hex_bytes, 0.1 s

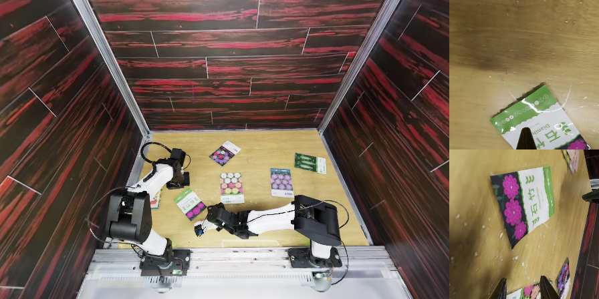R -76 824 306, -53 64 55, -30 -75 59, 32. L -225 814 430, -4 98 20, 99 2 13, 0. Camera 892, -1 78 63, 100 2 0

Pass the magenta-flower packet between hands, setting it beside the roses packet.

8137AC8508018017ABA3D7E67F58697D37D782EFFF
